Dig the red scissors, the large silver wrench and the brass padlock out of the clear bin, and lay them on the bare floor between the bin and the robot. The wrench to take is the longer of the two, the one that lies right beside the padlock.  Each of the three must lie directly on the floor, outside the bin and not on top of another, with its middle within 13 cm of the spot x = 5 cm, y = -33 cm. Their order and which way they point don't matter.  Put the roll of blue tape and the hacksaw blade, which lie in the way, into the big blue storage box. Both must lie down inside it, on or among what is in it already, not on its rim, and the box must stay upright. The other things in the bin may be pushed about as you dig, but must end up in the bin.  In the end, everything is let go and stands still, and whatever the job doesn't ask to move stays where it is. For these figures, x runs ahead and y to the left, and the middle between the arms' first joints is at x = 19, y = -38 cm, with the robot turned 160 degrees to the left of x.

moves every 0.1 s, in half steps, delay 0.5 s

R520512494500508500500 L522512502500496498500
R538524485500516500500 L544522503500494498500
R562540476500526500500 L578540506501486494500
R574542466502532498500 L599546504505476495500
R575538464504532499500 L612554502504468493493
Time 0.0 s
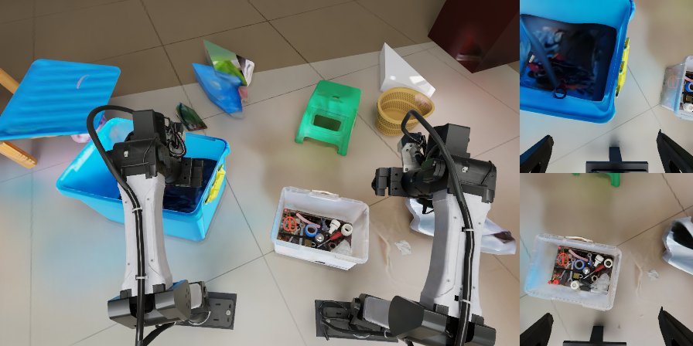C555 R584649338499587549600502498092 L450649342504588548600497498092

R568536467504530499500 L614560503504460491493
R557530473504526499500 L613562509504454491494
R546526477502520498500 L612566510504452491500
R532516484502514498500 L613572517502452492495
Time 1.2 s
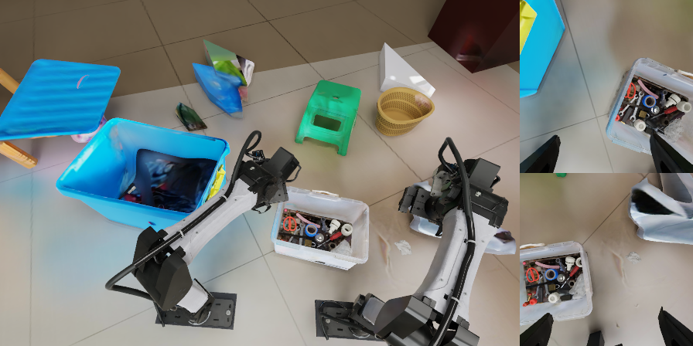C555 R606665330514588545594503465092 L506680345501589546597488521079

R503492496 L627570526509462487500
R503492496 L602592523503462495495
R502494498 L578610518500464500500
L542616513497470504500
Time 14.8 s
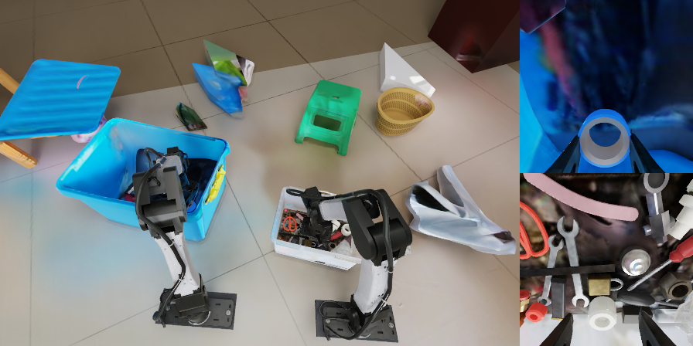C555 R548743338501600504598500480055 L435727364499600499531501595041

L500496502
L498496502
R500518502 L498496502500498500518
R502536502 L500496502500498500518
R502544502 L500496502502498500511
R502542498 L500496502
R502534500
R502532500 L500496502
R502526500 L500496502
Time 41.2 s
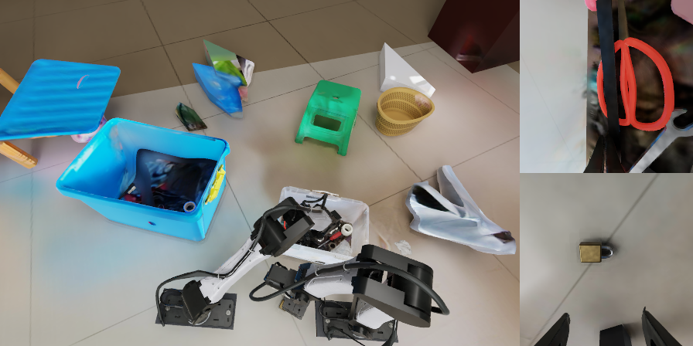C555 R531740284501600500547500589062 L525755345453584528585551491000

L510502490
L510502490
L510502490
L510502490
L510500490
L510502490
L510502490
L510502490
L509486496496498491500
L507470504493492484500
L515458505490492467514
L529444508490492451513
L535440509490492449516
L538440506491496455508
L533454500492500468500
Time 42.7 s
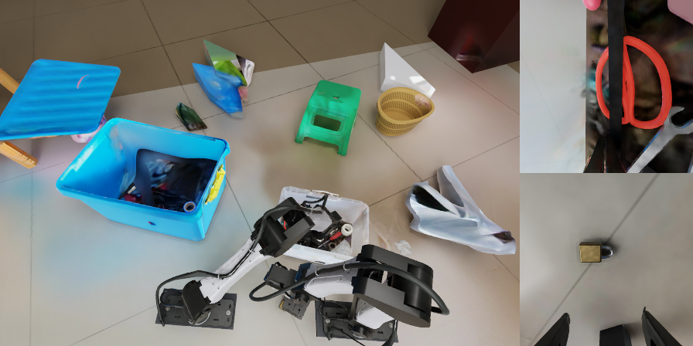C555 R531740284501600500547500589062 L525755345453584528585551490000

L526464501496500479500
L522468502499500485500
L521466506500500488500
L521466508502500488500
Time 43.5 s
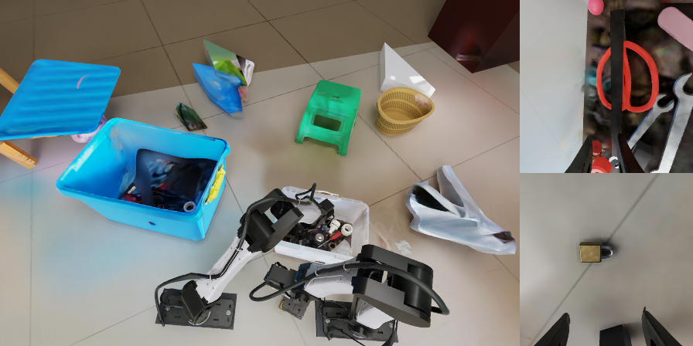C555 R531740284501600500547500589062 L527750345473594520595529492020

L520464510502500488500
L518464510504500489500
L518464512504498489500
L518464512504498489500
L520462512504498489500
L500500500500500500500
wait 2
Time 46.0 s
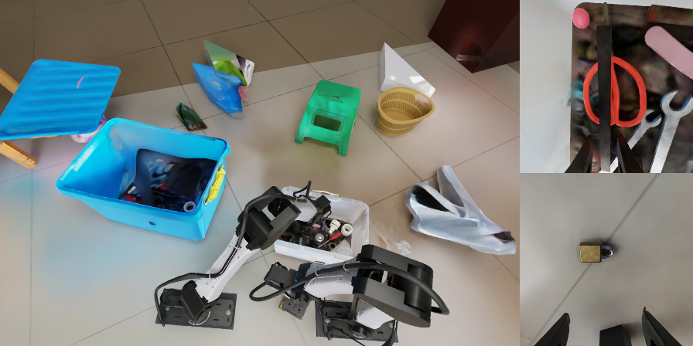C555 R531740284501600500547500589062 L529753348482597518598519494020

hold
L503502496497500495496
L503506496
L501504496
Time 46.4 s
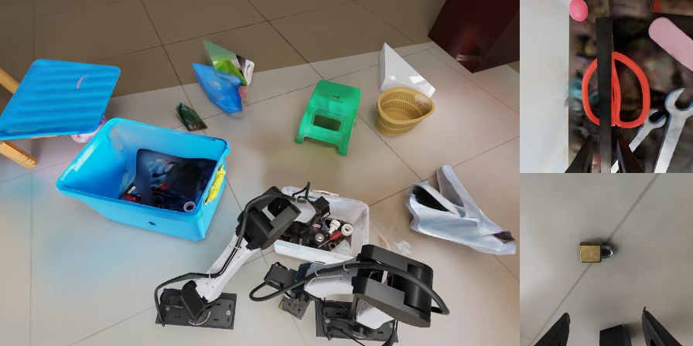C555 R531740284501600500547500589062 L529754347483597518598519493020

L499504496
L499504496
L499504496
L499504496
L499504496496500497494
L499504496496500497494
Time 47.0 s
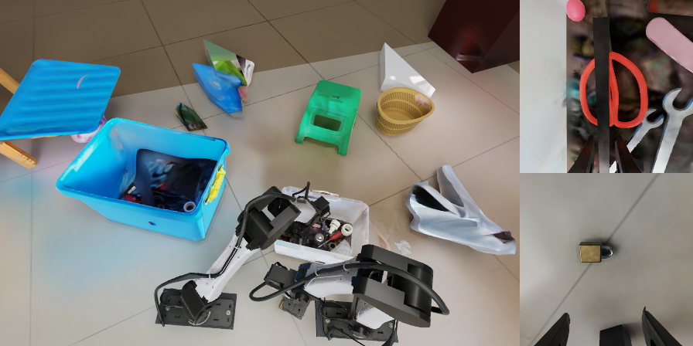C555 R531740284501600500547500589062 L529754347484597518598518493017

L497504495496498499492
L495504497498498502493
L495502497498498502494
L495502497498498502495
L495502497498498502495
L496502497
L496502497
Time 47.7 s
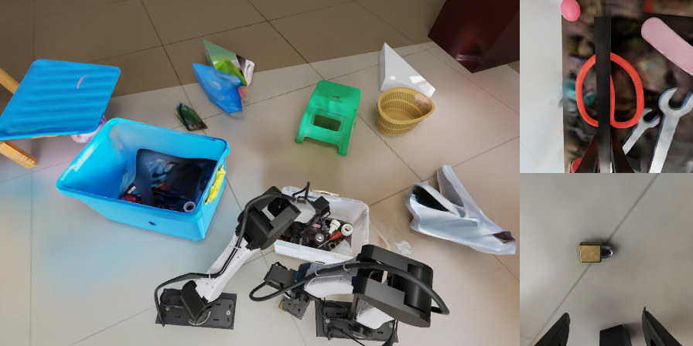C555 R531740284501600500547500589062 L530754347485597518598516493009

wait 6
L509482504501500496492
L521460508506500493492
L532432502506500491492
L543404499508500489492
L553376501511500486492
L566356507514502482492
L557332512512504482492
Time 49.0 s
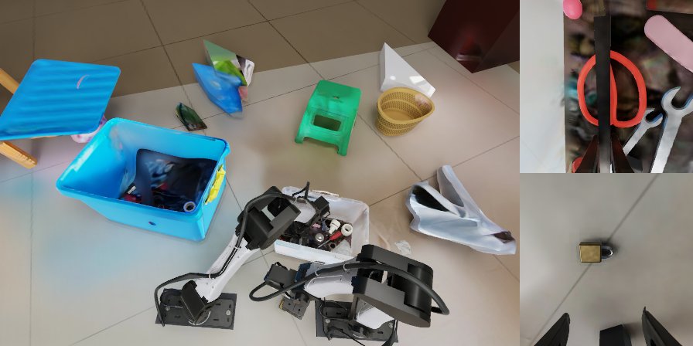C555 R531740284501600500547500589062 L529754347484597517598517493009

L542320513507506485492
R491478502501500504500 L527308520509512477492
R484456507504500511500 L521302527510518469492
R480426508505500513500 L483304531509524465492
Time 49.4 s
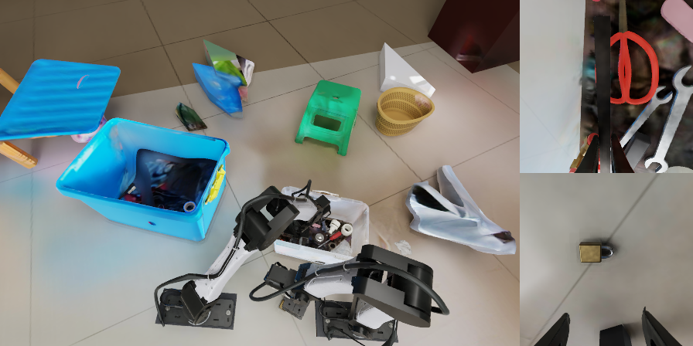C555 R531740284501600500547500589062 L528747344480597513598521494009

R480410508505502513500 L451312539510526463492
R485394511504518511500 L409340537507528467492
R491384516506534509500 L382368527504532470492
R496390560511558517493 L366398516501536476492
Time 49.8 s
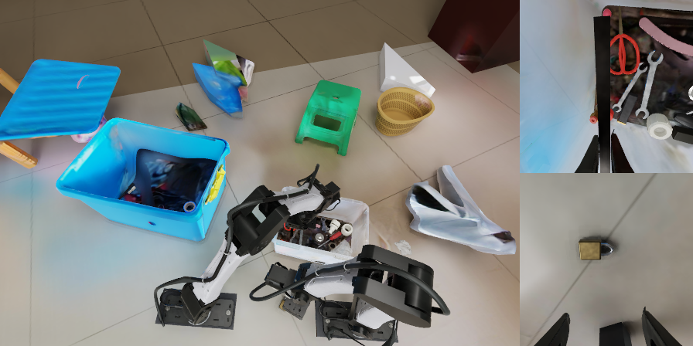C555 R531739284502600499547500589062 L529724343481598511598520492009

R500402600518572522493 L365412513501540476492
R513434635522574521488 L369416512503542476492
R519458649523568519491 L373416513505542475492
R524474656523562517491 L377420514509544475492
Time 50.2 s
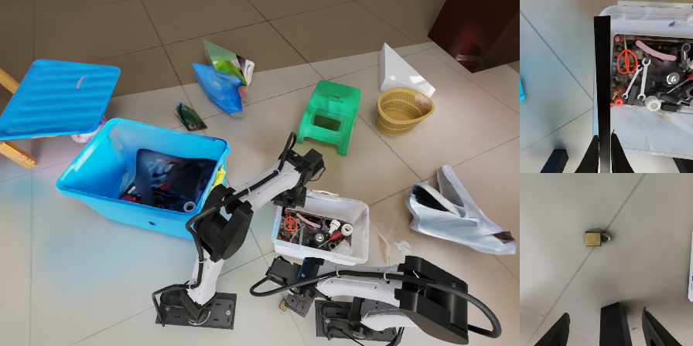C555 R532724284501600500549500587062 L517699350497599514599505486009

R523480660523556517495 L383420521515546475492
R523492658523558515492 L384424530525546477492
R524502656522562515494 L379434533528546481492
R521544627516568513491 L375458532531548488492
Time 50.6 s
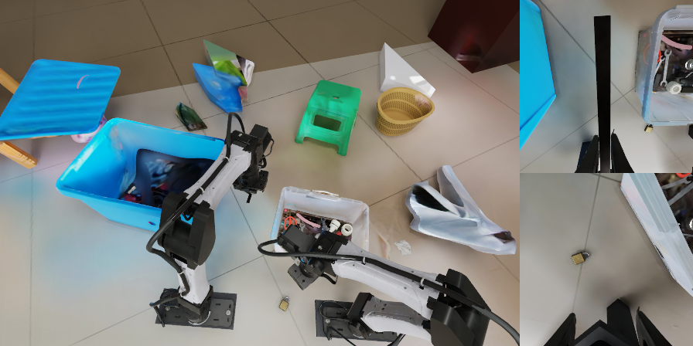C555 R533709301492599509579500562049 L490687354507599508598495479009

R520578602512574513494 L372478535532548494492
R516608550500566508494 L373496533529548498492
R519630508489558502500 L371500533529546500492
R520628484480540496500 L379522533525548497492
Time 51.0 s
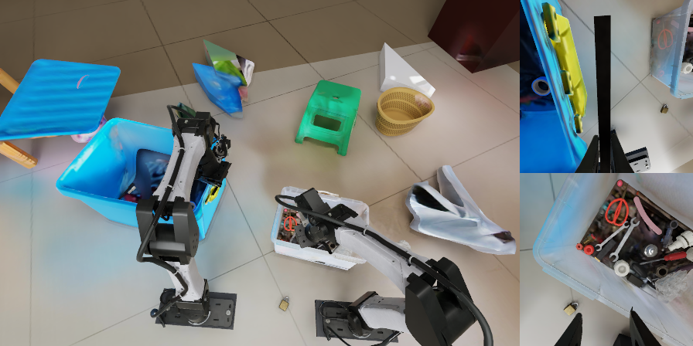C555 R536707329488596526595503531038 L464680356518598506594485469009

R516614481479526492500 L387544532520548494492
R511590484483516493500 L431582527504548489492
R506574489485510493500 L467610522495544485492
R503552495491506496500 L496616520485534483492
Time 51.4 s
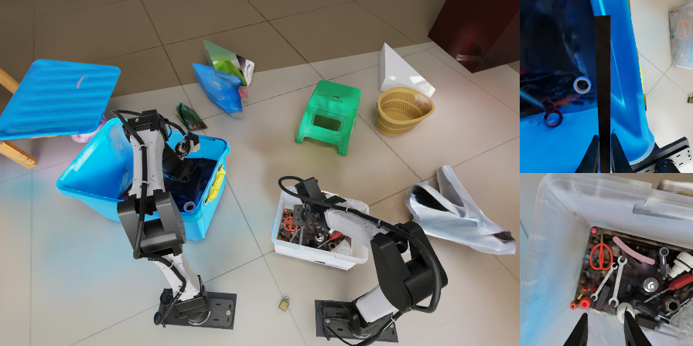C555 R537719347492592537600509499029 L439680359523597512588485455009

R499536504495504497500 L505614517481524482492
R496514509 L504600519484516487492
R496504511 L505588517484510489492
R496500509 L505568517489508494492
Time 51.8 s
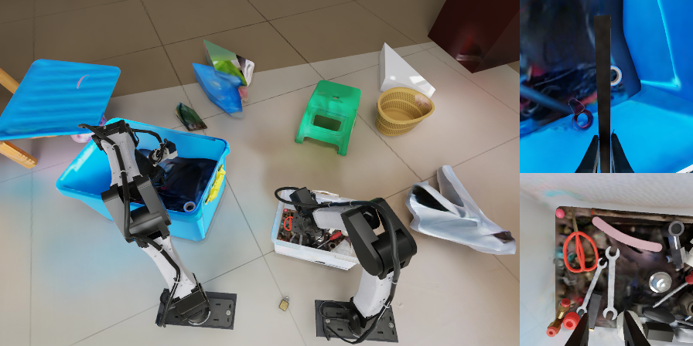C555 R539738345500596527599504486028 L420693361530595507579479442009

R496500507 L505558517493508496492
R496502507 L503544517496506497492
R496502507 L500536518
R496502507 L503526517504506501492
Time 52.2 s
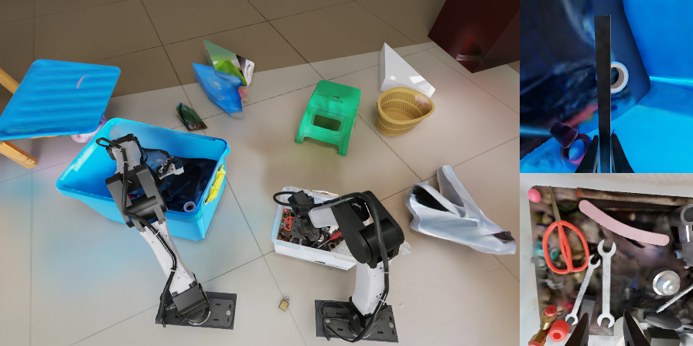C555 R540744344502598522599501485028 L419715362540591488570461440009

R496500507 L502518519507506504492
R496500507 L503508517507506504492
R497500505 L503502515505506503492
R497500504 L506500511504506501492
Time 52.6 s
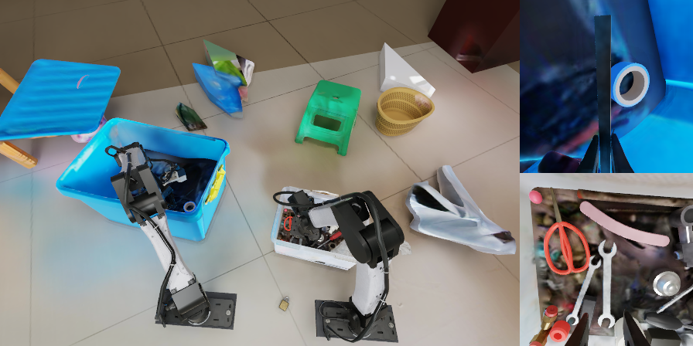C555 R540744344502598522599501485028 L419727361545587479567452444009

R499500504 L506500511504506501492
L505496513506506501492
L505494513506506501492
L505494513506506501492
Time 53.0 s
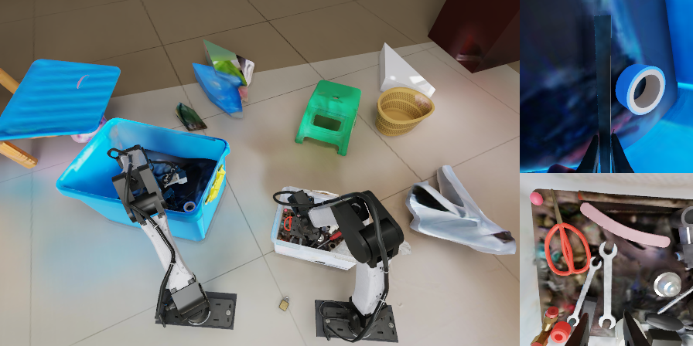C555 R539744344502598522599502484028 L419731362544587480568453444009

L505494513505506503492
L505494513505506503492
L505494513506506501492
L505494513506506501492
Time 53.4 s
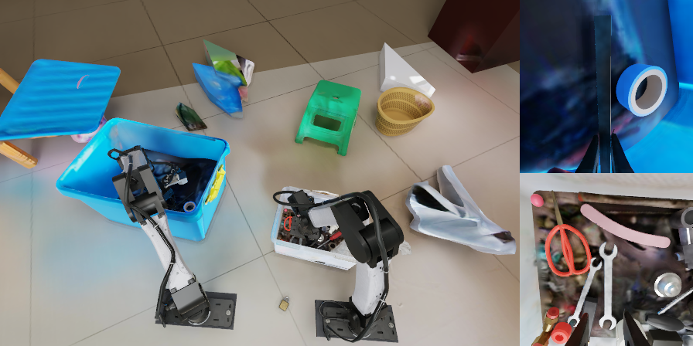C555 R539744345502597522599502484028 L419731362545587479567452444009

L505494513506506501492
L505494513506506501492
R500518500498500500500 L505492513506506501518
R500534498495500497500 L505492513506506501518
R501542494493500496500 L505494513506506501513
R501538494495500497500 L505494513506506501500
R500530500 L505494513506506501500
R500528502 L505494513506504501500
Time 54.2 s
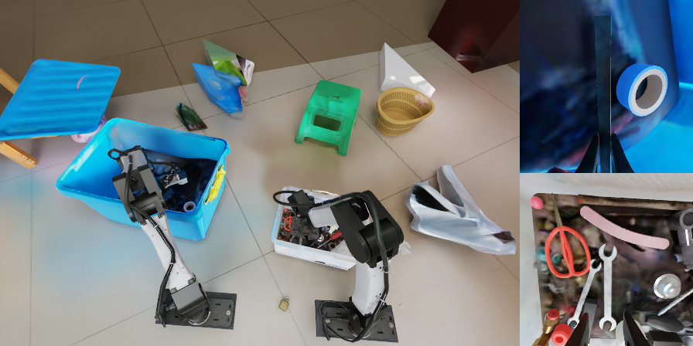C555 R539744345502597523599502483028 L419731362545587479567452444011

R500524500 L505494513506504501500
R500522498 L503494513506504501500
R500512498 L502494513506504501500
R501506496 L502494513506504501500
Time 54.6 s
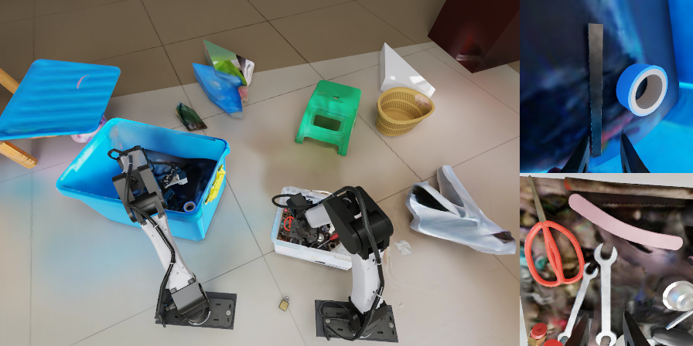C555 R540751344504598520599500483028 L419731362545587479567452444026

L502494513505504503500
L502494513505502503500
L502494511506502501500
L500494510506502501500
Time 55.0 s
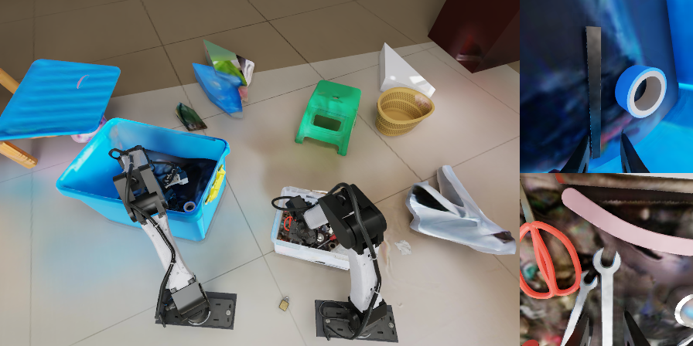C555 R540755345504598520599500483028 L419731362545587479567452443026

L500492510
L502492511
L502494511
L500494510
L500492510
L500492510
L500492510
R500500498498500500493 L502494511
R500500498498500500493 L502494511
R500500498498500500486 L502492509
R500500498498500500487 L502492509
R500500498498500500490 L502492509
R500500498498500500493 L502492509
R500500498498500500495 L502492509
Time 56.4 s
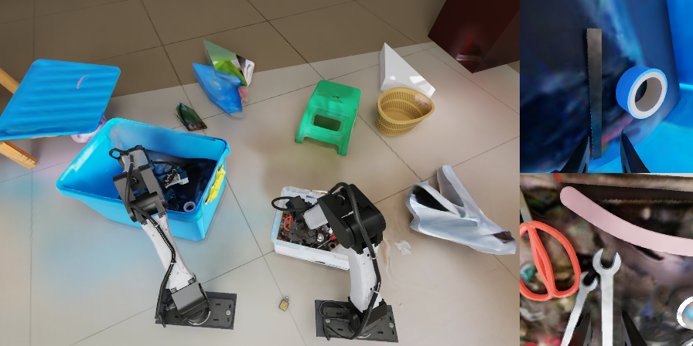C555 R540755345504598520599500483023 L419732362544587479567452443026

R500500498500500500495 L502492509
L500492508
L501492506
L499492506
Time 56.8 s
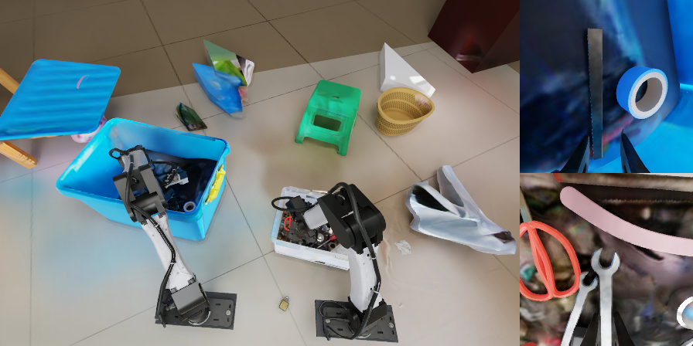C555 R540755345504598520599500483010 L419732362544587479567452443026

L499492506
L499492506
L499492506
L499492506
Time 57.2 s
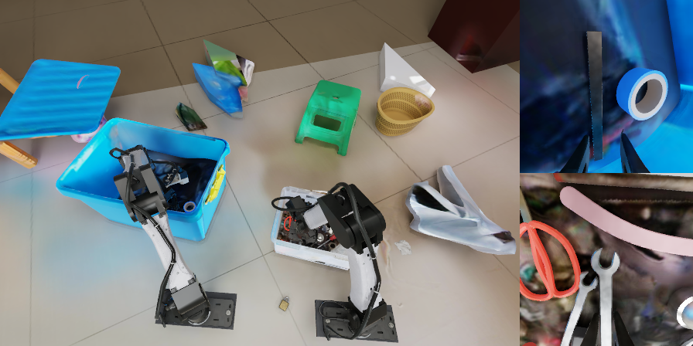C555 R540755345504598520599500483010 L420732363544587479566453442026

L499492506
L499492506
L499492504
L501494504
L501494504
L502494502
L500494502
L500494502
L502494502
L500494502
L500494502
R496480509504500503490 L498470508505500503500
R492458519509498504490 L495446513511500504500
R492428519509500504490 L496414511521500508500
R491400525511500506490 L496390509528500512500
R491380527509498506490 L500376502532500513500
R491374527507498504490 L506382493529498510500
R487352532507488504490 L507376487531498510500
R484332538509476504490 L507364485533498511500
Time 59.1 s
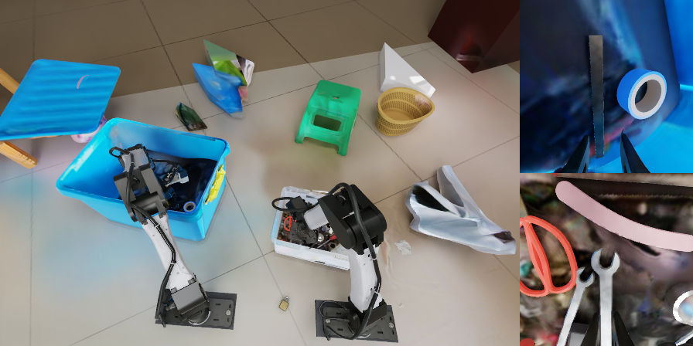C555 R540754344505598519598499483010 L419729364543588481567455440026

R472330527513452505490 L507358485534500511500
R461340510515430505490 L507362485535500509500
R445382468514416503490 L503382484529498508500
R425414436512406502490 L498396487525498507500
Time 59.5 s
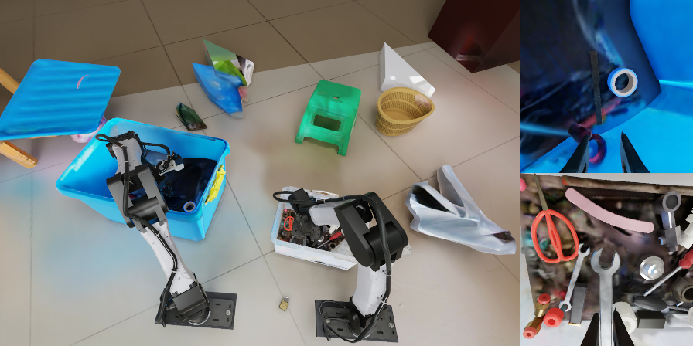C555 R542738341507599515598496483010 L419709366535594498569473433026

R415454405510406500490 L493428494518496504500
R418486379505410497490 L493456496512496500500
R425516377503414495490 L493490496502496498500
R429532388505416497490 L493508496496496497500
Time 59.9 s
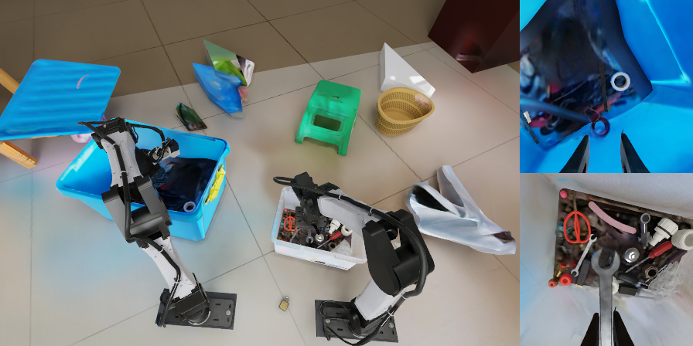C555 R541715339506599516600494503010 L420686365527595517570493429026

R448564422509418498490 L493508494495496497500
R465592450509420498490 L493508494495496497500
R487612475507440495490 L493508496496496497500
R497626485502456492490 L493512496496496497500
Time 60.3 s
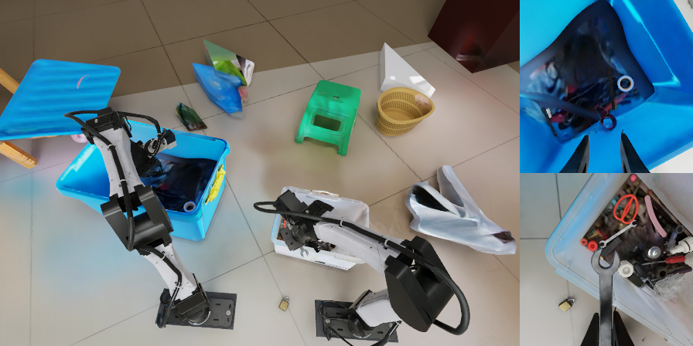C555 R528710321498598520586492550010 L420675365524593526570502428026

R504620489498472491490 L493512494495496497500
R504608493497482493490 L493512493495496495500
R499588494497488495490 L493512493495496495500
R497576495498492498490 L493512494495496497500
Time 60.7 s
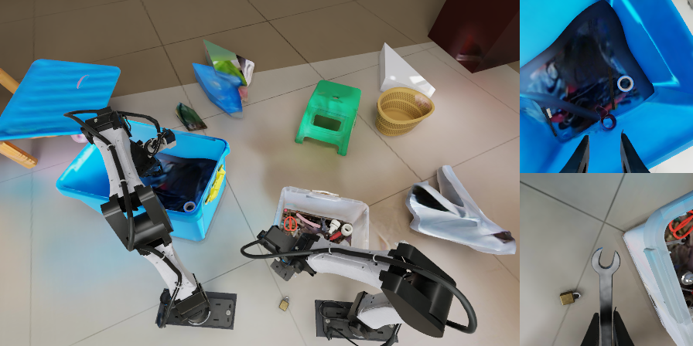C555 R519723308488597522560489579010 L420675365524593527570502428026

R495558497498492500490 L493512494495496495500
R495548497498492500490 L493512494495496495500
R495536497498492500490 L493512494495496497500
R492530498500494500490 L493512496496496497500
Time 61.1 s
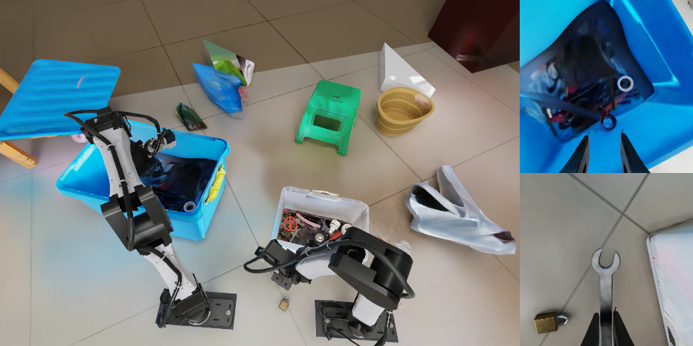C555 R520744307489597522550487586010 L420675365524593527570503428026

R492516500500494500490 L493512496496496497500
R490508500500494502490 L493512493495496495500
R487500502500494502490 L493512493495496495500
R489500502500494502490 L493512493495496495500
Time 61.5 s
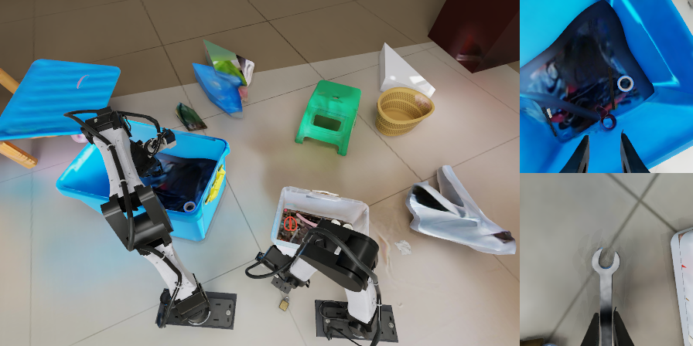C555 R521754307489597521549487586010 L420675365524593527570503428026

R489500502 L493512494495496495500
R489500502500494502490 L493512494495496495500
R489500502500494502490 L495512497496496497500
R489500502 L495512497
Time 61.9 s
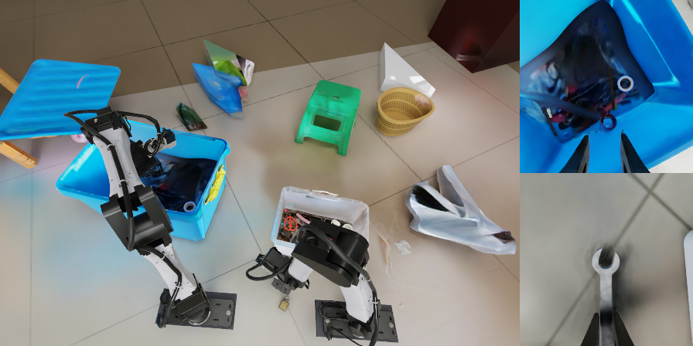C555 R521757306490597521549487586010 L420675365524593527570503428026

R489500502 L497512495495498497500
R489500502500494502490 L497512495495498497500
R489500502 L497512495495498497500
R489500502 L495512497496498497500
R489500504 L495512497
R489498504 L495512497495498497500
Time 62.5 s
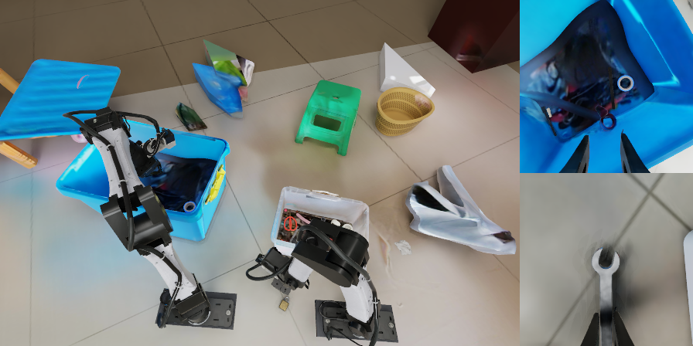C555 R521757306490597521549487586010 L420675365524593527570502429026

R489498504 L497512495495498497500
R489498504 L495512497
R487498503 L494512499
R489498504 L495512497496498497500
